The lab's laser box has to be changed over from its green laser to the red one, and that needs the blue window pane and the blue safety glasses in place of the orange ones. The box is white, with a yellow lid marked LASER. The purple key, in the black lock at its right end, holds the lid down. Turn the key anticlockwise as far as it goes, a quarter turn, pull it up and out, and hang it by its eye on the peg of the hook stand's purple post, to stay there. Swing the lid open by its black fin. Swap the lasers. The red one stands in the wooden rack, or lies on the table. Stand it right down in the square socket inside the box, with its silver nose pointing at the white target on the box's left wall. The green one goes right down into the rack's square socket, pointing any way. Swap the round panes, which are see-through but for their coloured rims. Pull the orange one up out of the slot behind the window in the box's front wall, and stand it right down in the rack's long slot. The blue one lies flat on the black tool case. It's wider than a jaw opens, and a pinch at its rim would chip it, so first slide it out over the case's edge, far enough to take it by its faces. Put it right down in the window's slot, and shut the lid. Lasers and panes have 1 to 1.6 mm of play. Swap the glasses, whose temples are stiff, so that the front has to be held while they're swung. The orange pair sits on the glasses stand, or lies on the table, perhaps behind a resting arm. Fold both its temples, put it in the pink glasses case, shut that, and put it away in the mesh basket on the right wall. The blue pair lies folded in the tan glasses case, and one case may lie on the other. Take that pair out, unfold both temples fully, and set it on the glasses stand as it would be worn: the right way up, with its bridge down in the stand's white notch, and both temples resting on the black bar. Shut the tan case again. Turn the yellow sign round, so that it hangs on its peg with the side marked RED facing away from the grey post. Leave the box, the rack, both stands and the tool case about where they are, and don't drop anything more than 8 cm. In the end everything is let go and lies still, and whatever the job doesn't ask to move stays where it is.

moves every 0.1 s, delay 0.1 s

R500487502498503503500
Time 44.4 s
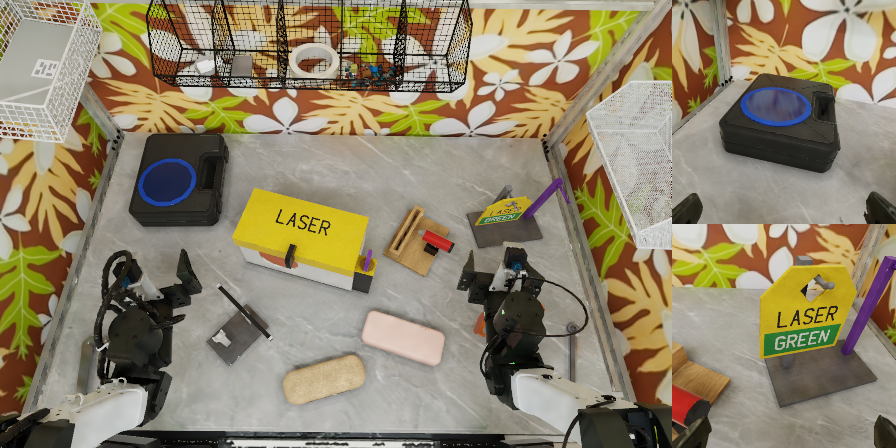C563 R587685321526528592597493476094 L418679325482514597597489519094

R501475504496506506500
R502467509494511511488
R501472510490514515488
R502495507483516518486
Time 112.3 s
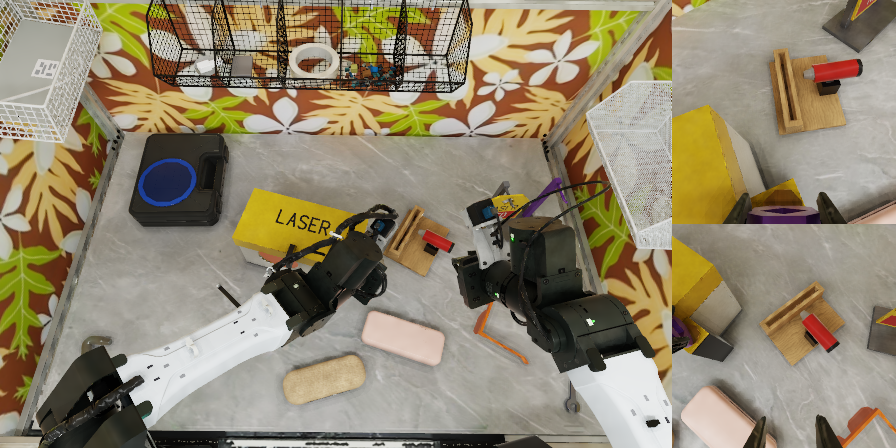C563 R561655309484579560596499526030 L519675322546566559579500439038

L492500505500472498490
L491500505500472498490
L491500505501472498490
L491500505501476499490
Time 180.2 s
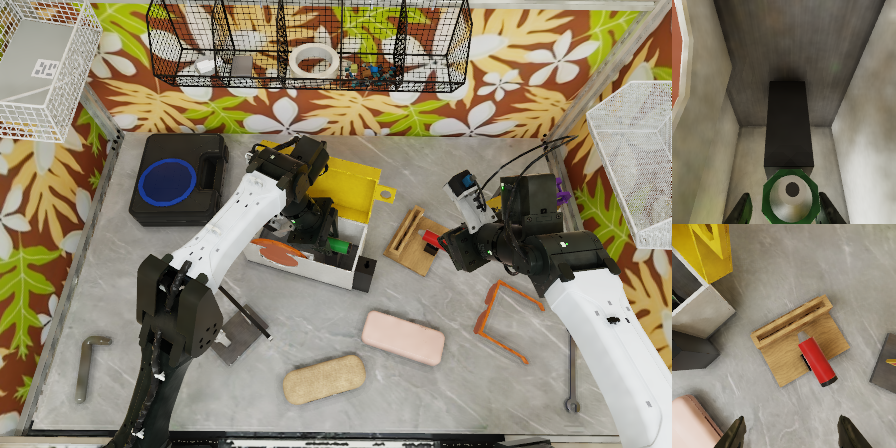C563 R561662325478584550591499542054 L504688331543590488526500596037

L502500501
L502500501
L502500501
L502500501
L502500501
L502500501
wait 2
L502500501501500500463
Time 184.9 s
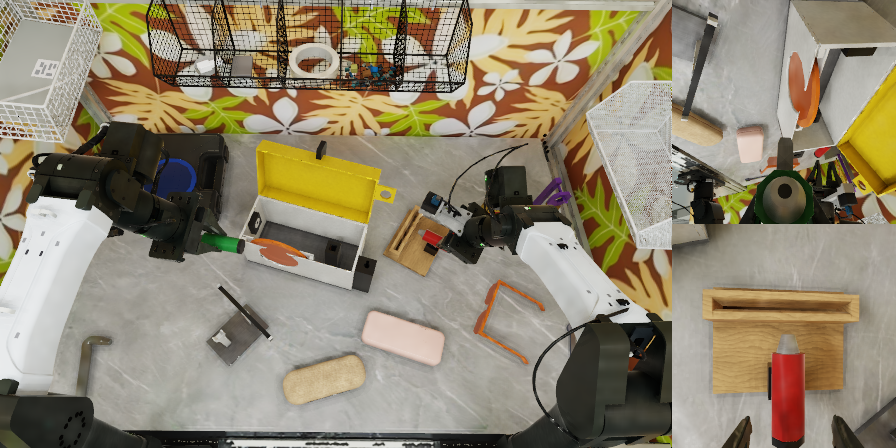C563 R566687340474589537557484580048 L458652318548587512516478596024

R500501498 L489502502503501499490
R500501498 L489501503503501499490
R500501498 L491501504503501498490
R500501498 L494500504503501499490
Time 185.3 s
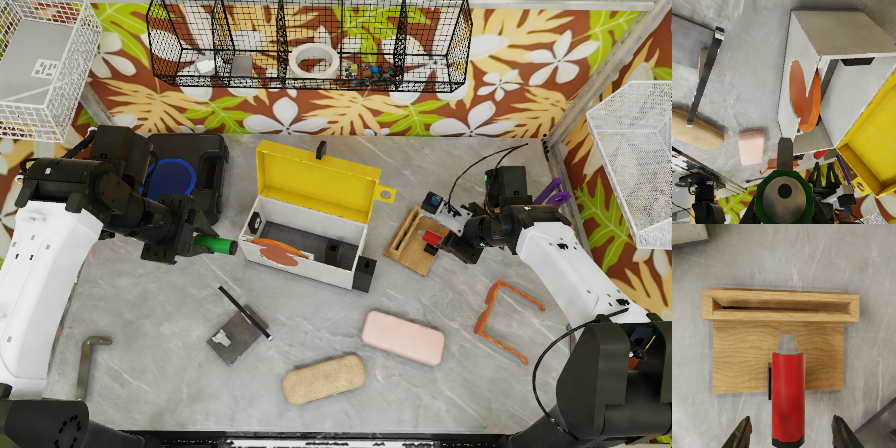C563 R566687340474589537557484580048 L455653317548587513516477596024

R500501498 L497500504503502499490
R500501498 L498499504503502499490
L498499505503502499490
L498499505
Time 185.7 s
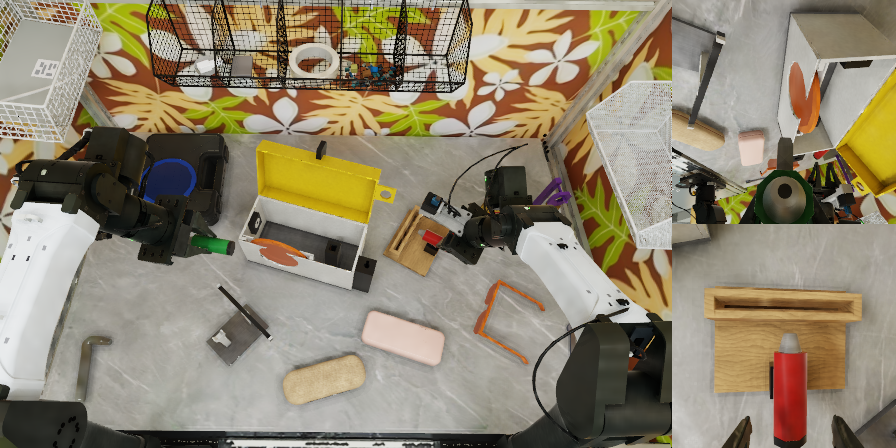C563 R566687340474590536557484581048 L454653317548587513516477596024

L498500505
L498500505
L498500505
L498500504
L498500504
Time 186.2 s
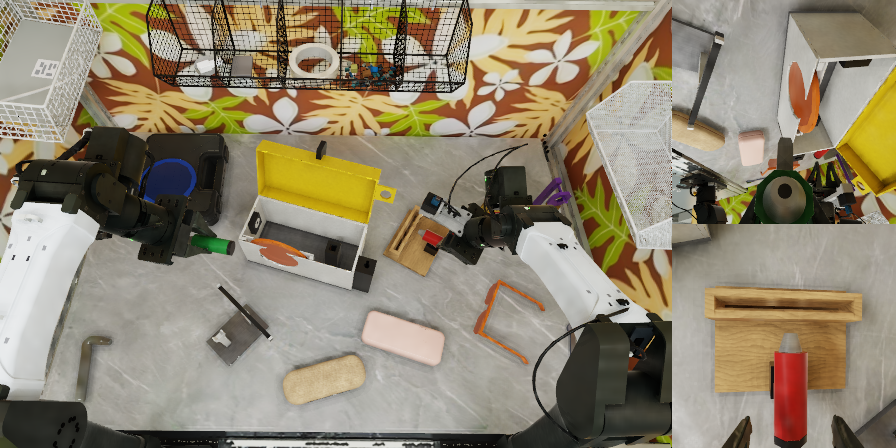C563 R566687340474590536557484581048 L454653317548587513517476596024

L498500504
L498499503
L498499503
L498499503
L498499503
R498507502 L498499503
R496512505501500499500 L498500503
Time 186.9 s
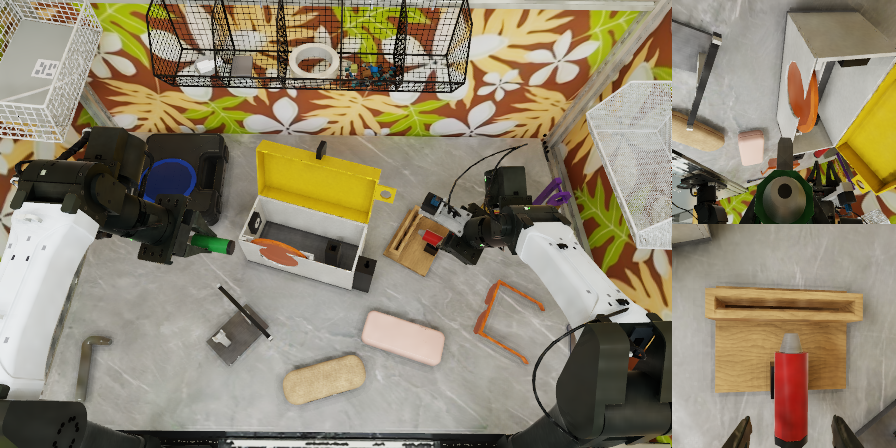C563 R566687340474590536557484581048 L454653318549586514517475595024

R496511505 L499500503
R496512507 L500500502
R498510510503501499500
R499510511504502499500
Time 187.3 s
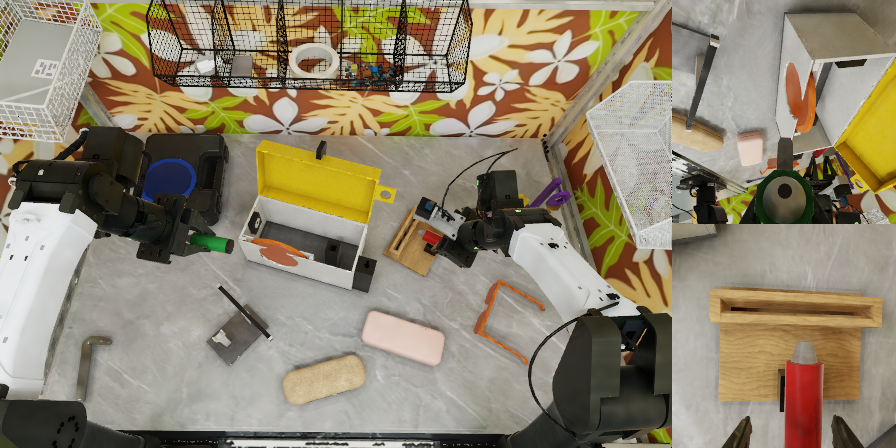C563 R564691340473590534555485582048 L454653318549586514517475595024

R500508510503502499500
R500507509503502498500
R500506510503503498500
R500507510503503498500
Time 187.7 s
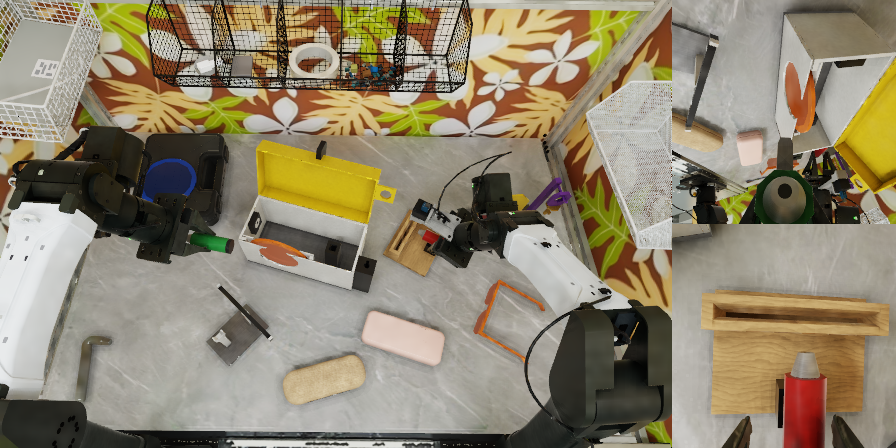C563 R563694341473590536555484582048 L454653318549586514517474595024

R500508509503503499500
R501508509503503499500
R502505508502503499500
R502502508502503499500
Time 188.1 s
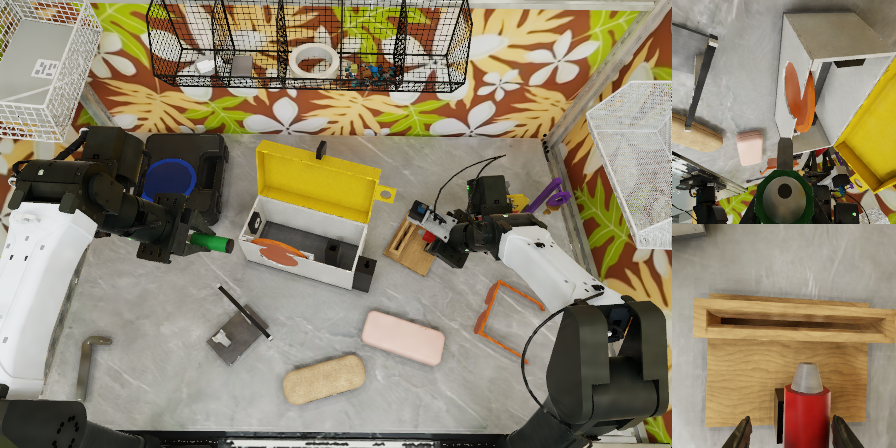C563 R562696342474589536555483582048 L454653318549586514517474595024

R503500507502503499500
R503499507502502499500
R503500507502502499500
R503500506502502499500
R503500506502502499500
R503500506502502499500
R503500506502502499500
R503500506502502499500
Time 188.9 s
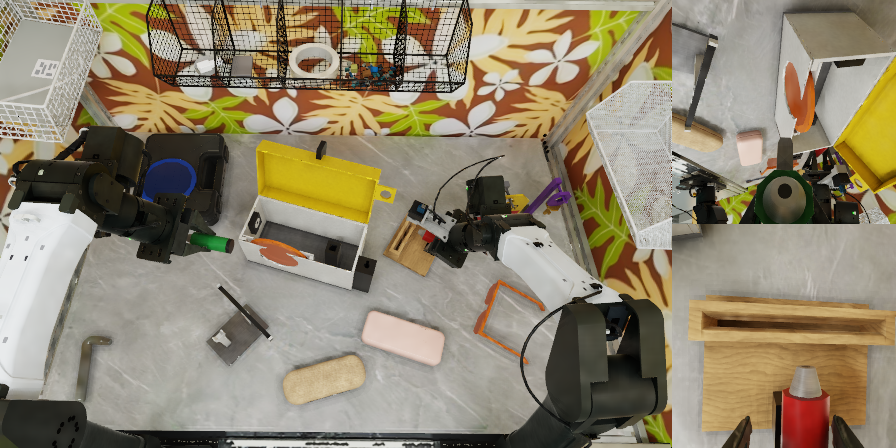C563 R562696342474589537555482582048 L454653318549586514517474595024

R503500505
R502500503
R502500502
R502501502
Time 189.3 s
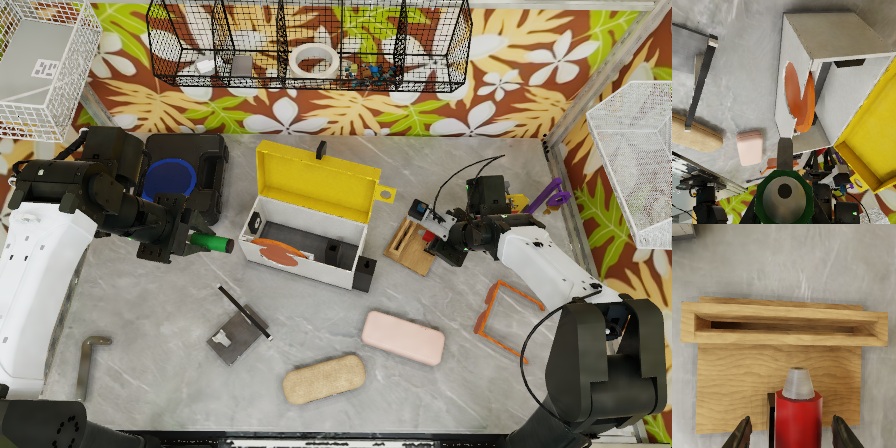C563 R562696343474589538555481581048 L454653318549586514517474595024

R502500502
R502500502
R502501502
R502501502
R502501502
R502500502
R502500502
R501500501
R501500501
R501500501500501499460
R501500501500501499460
R501500501500501500474
R501500501500501500477
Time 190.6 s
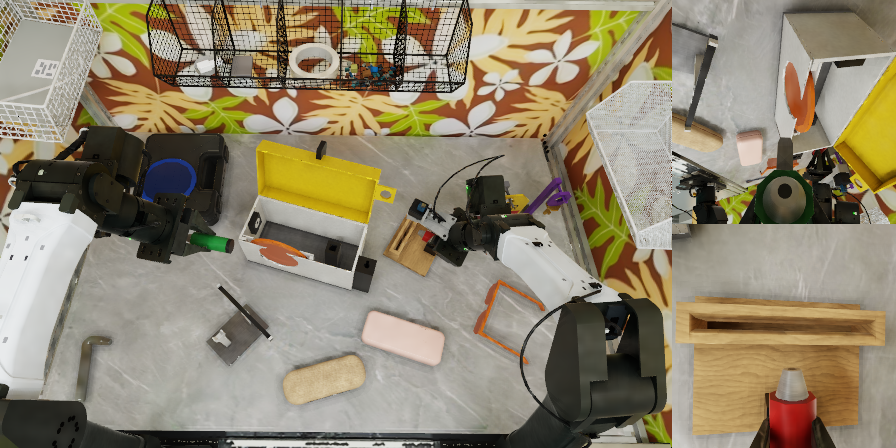C563 R563696343475589539556481581025 L454653318549586514517474595024

R501500501500501500477
R501500501500501500477
hold
hold
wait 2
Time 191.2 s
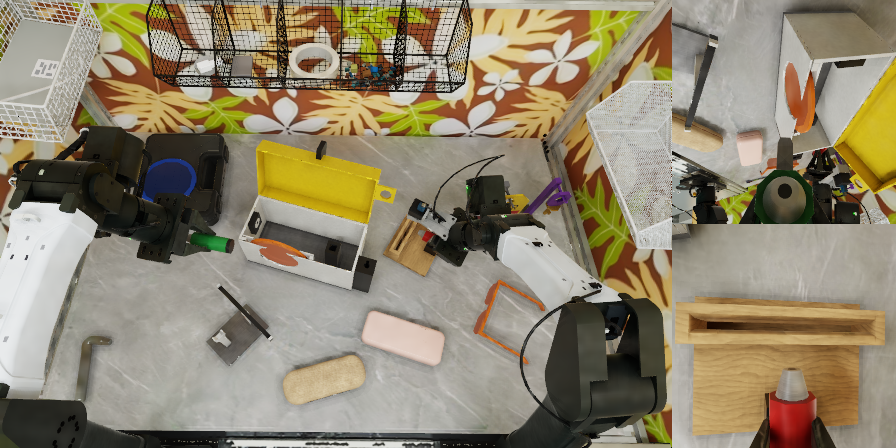C563 R563696343475589539556481580025 L454653318549586514517474595024

R501492500
R501485500
R501478500
R501471501
R498457498502500500490
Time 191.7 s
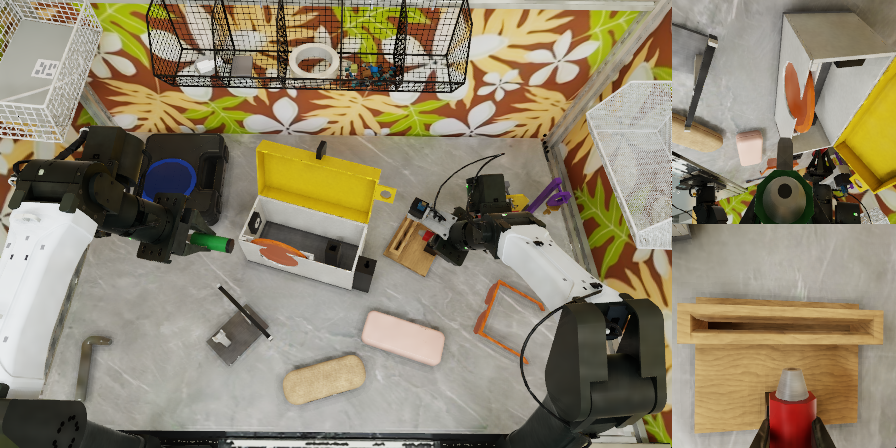C563 R563695343475589538556482580025 L454653318549586514517474595024

R495445496504499501490
R489436489508498503490
R483430483512497505490
R478431480515496506490
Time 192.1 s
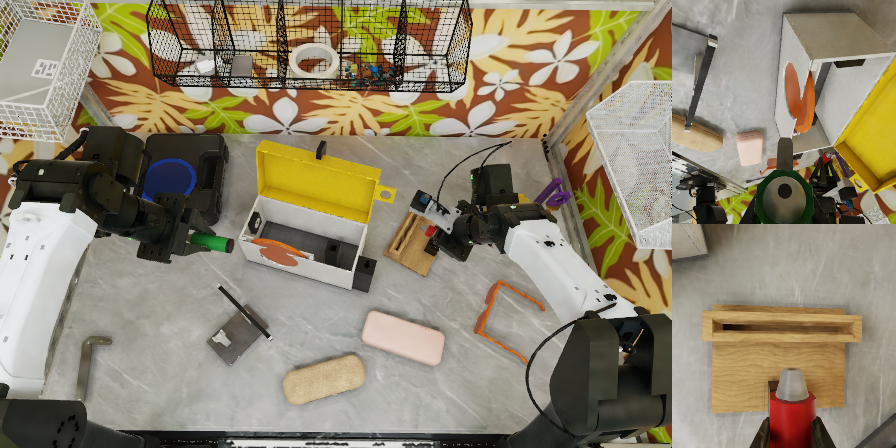C563 R562685342475589539556481580025 L454653318549586514517474595024

R475436477515495507490
R471443476513494508490
R467446477512494508490
R457447478511493507490
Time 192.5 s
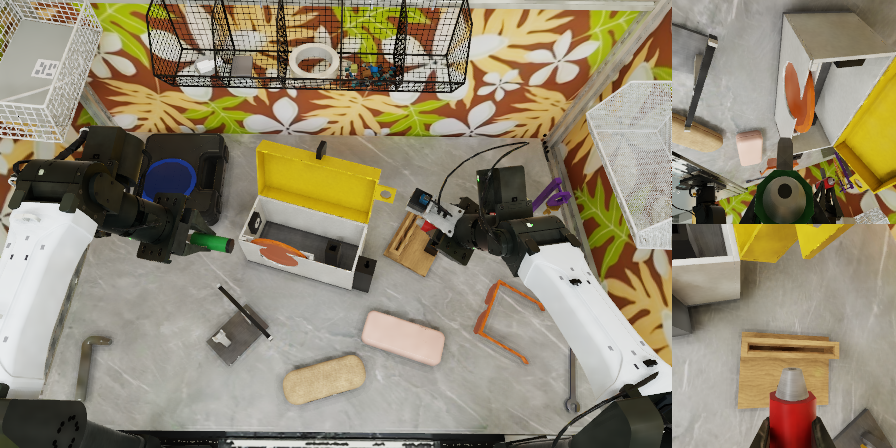C563 R554668336470581550554472579025 L454653318549586514517474595024

R449448478510492506490
R448460484506493504490
R453468494504495502490
R458475501503497501490
